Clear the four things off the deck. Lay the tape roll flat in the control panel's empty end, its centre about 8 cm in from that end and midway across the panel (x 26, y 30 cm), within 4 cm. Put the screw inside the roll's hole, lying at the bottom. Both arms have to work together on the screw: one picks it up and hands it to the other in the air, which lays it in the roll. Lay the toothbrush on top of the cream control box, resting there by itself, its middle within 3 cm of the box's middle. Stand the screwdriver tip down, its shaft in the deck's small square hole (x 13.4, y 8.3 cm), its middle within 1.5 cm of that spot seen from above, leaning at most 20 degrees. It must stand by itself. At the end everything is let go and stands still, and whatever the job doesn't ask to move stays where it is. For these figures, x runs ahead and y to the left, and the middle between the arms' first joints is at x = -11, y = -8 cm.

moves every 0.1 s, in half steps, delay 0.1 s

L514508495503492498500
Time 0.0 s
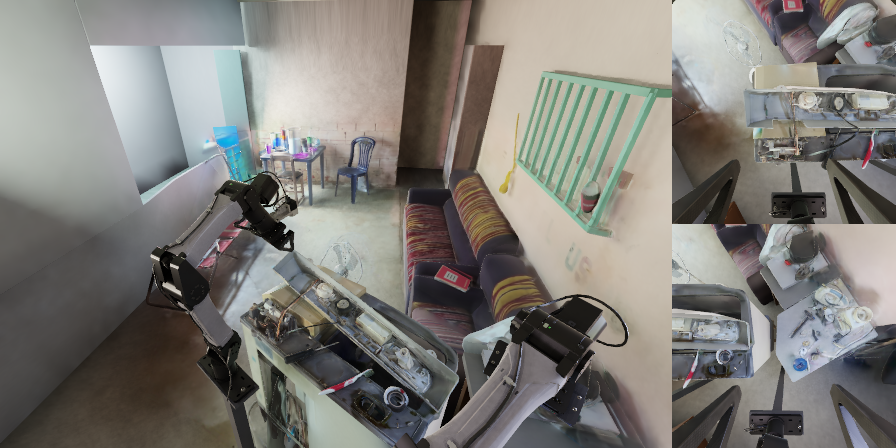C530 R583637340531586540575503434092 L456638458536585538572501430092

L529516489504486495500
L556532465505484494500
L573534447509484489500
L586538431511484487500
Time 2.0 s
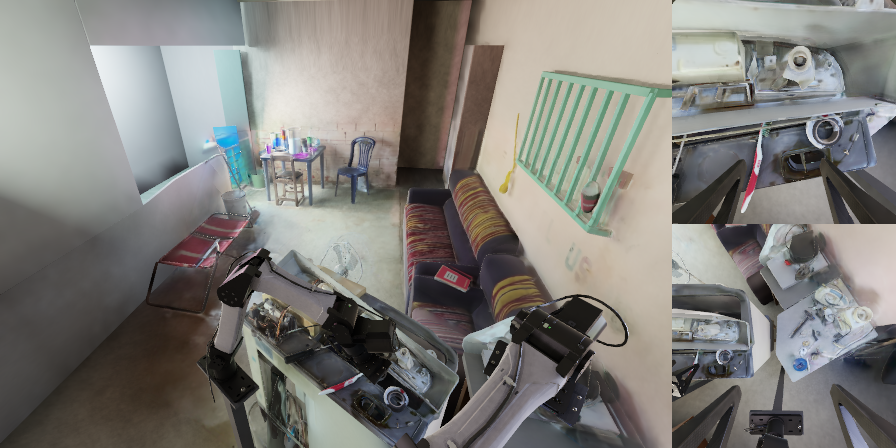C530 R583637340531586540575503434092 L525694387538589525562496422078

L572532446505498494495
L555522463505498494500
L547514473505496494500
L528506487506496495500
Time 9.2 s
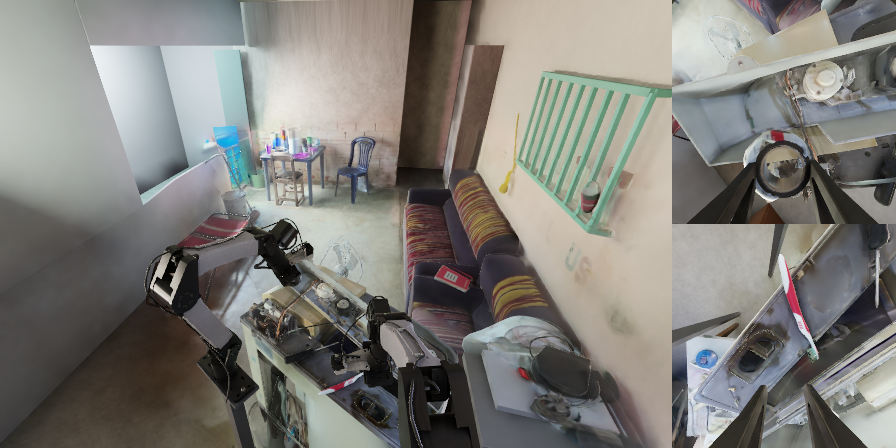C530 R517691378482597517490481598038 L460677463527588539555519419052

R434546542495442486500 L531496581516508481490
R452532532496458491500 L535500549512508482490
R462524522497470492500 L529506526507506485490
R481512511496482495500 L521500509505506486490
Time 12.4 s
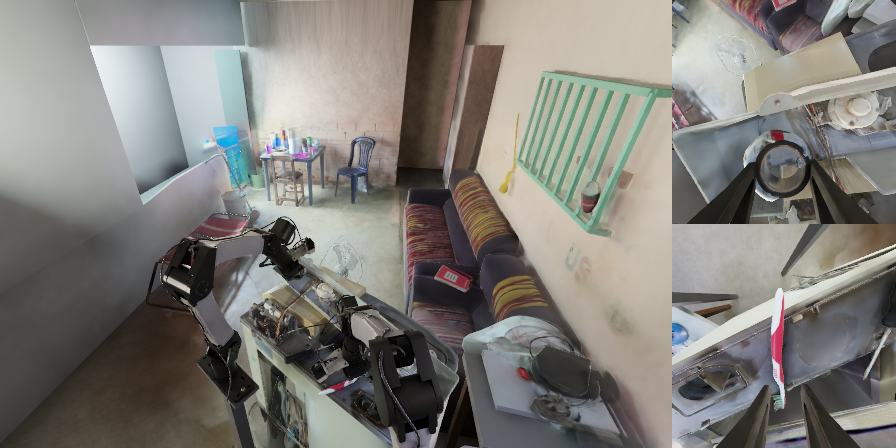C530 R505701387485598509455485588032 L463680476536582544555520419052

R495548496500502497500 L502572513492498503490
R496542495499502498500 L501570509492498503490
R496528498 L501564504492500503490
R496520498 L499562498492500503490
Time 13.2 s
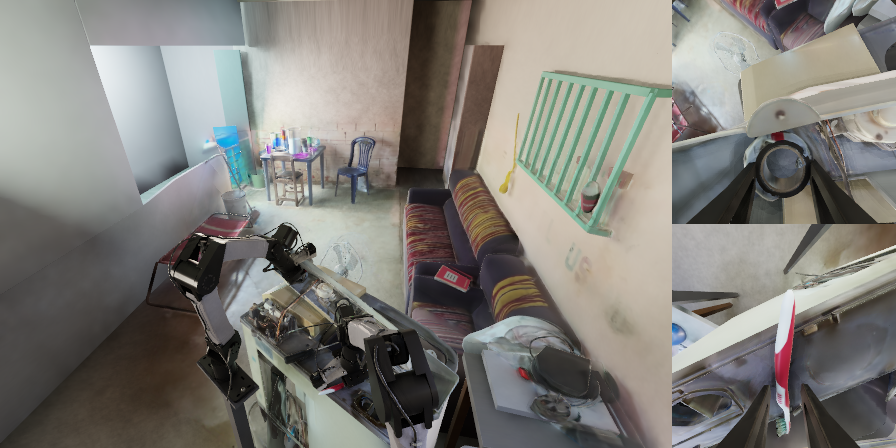C530 R505709386487599508455487588032 L464688479535583544556520419052

R497504500 L499538496494500502490
L498538494492500503490
L497536492492500503490
L498522494
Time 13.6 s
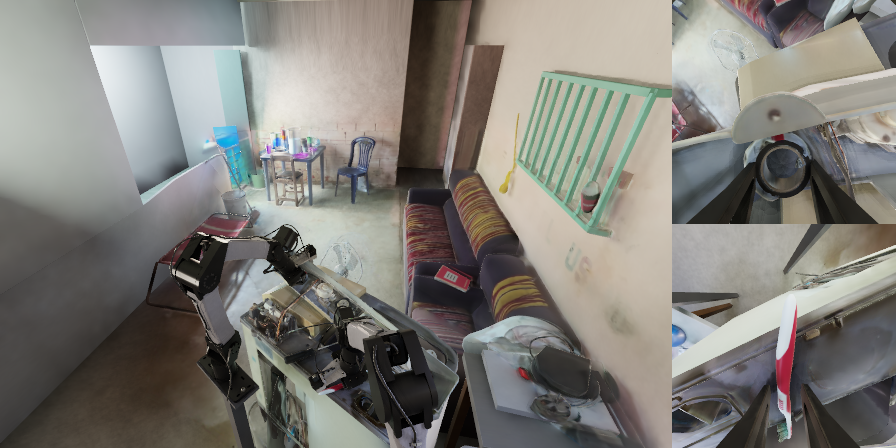C530 R504709386487599509456486589032 L464690479534584543555519419052

L500508497
hold
hold
R502502499500500500468 L502500499500500500514
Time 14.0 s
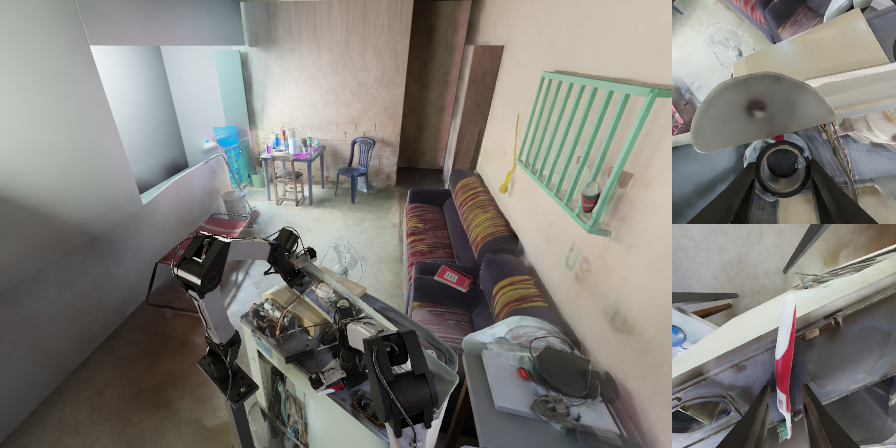C530 R504709386487599509456486589032 L464692478534584542555518419052

R502504499500500500468 L500500497500500500510
R502502499500500500488 L500500497500500500509
R502502499500500500490
R502502499500500500490
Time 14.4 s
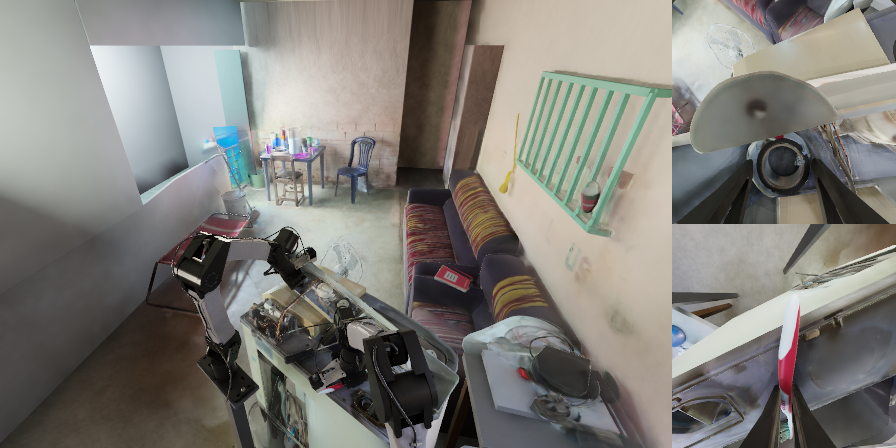C530 R504709386487599509456486589011 L464692478534584542556518419063

R502502499500500500490
hold
R503478488494502499490 L495484476492506503500
R507454475492504499490 L489468454486510505500
R499432471494506499490 L486434426482532498500
R489408468497510500490 L486398409481554491500
R481400477504512502490 L481380408483576480500
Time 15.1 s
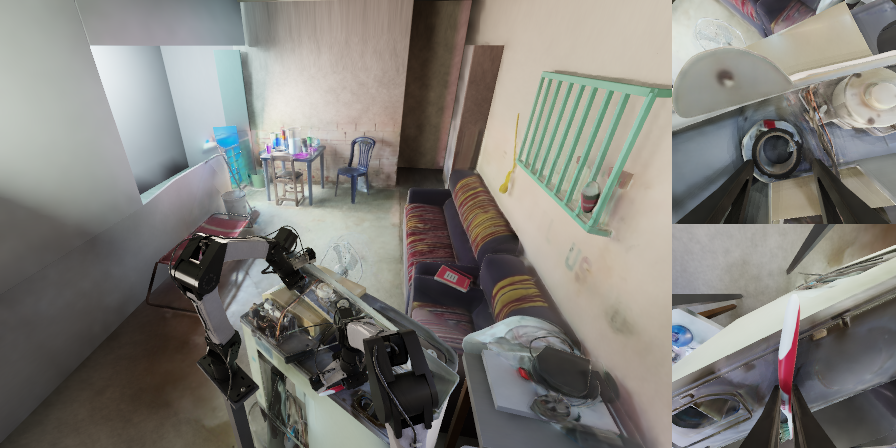C530 R505708384488599505457490590011 L463689473536587535551513415063

R476400490510514503490 L477382406485592472500
R491404511515532504490 L471406408482594471500
R507408527518548504490 L472420407479592474500
R531406557524570505490 L480438421479580478500
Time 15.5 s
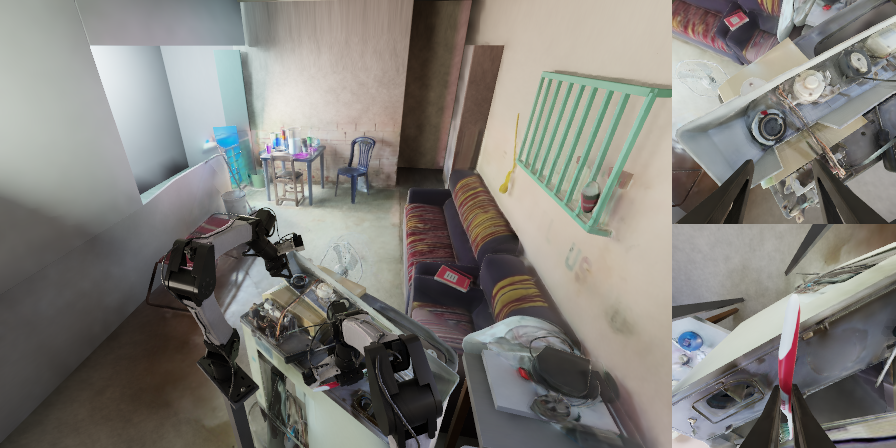C530 R501700382489599508465489593011 L457671466555582517521506402063

R546400581529586506490 L484452433479566481500
R561400599533596508490 L486464443482548486500
R577408607535602507490 L490468455485534489500
R583424605529602506490 L497476465489522491500
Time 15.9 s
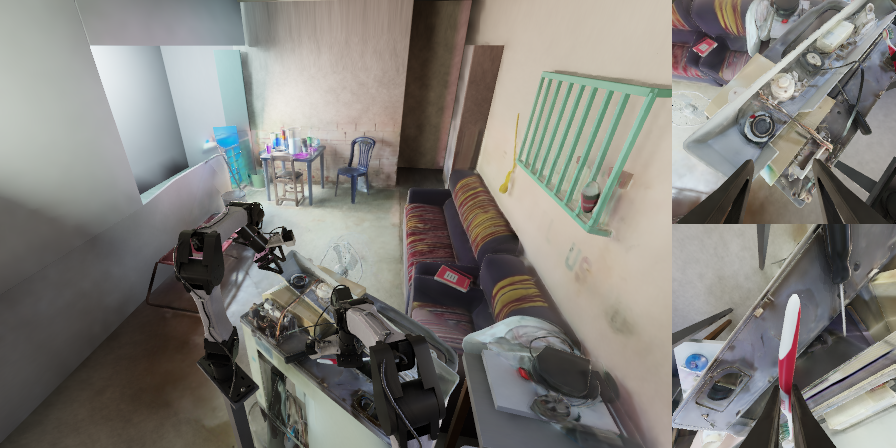C530 R505691392492597524502476597011 L454665463562579498495502400063

R582438604526602506490 L501482474490512493500
R575452597524592505490 L502486476488506494500
R570456590522582506490 L502486476488504494500
R558466581521562505490 L502486476488504494500
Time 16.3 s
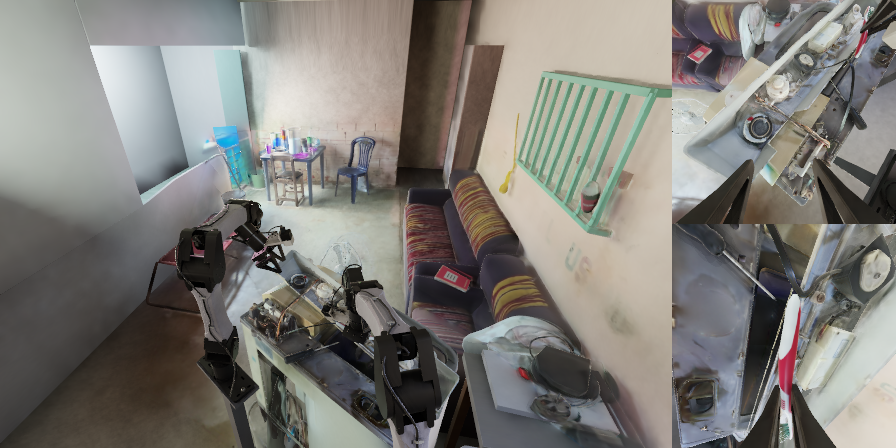C530 R514684409504593537545466582011 L453664462562578495490502401063

R549474575520548503490 L502486476488504494500
R538492549513528501490 L504488478489504495500
R528504532507514500490 L502488476489504495500
R522498521507508500490 L502490479489504495500
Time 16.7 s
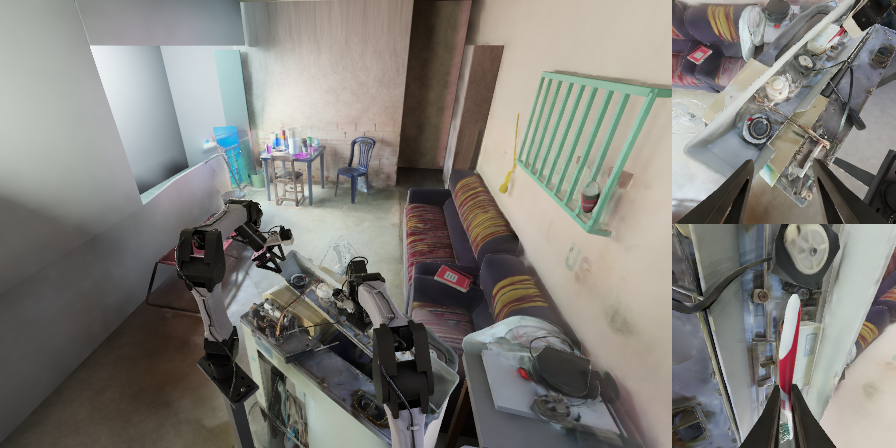C530 R518685418510591540562463569011 L454664462563577495489502401063

R518488522509506499490 L502492482490502497500
R515484521510506500490 L499496486492502499500
R514484519509504499490 L499498488493502500500
R514484519509504499490 L498500494
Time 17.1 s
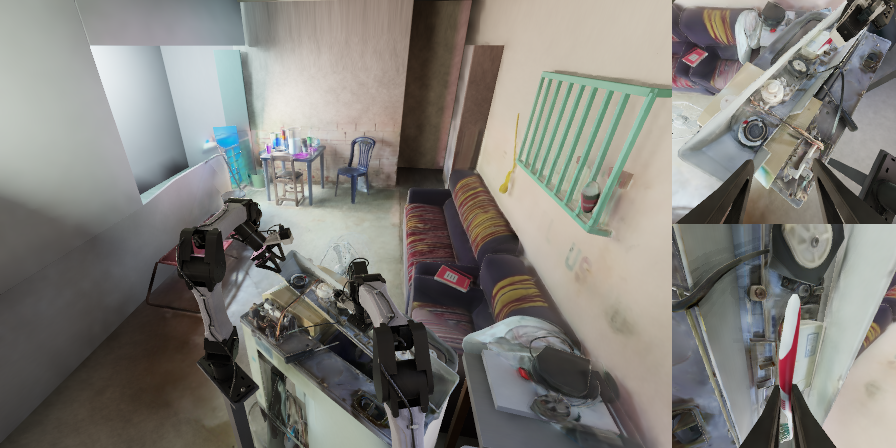C530 R519686418510591539562463569011 L454663460564576491488499401063

R516484518509504499490
R513484518509504499490
R511486515507504500490
R504488512506502501490
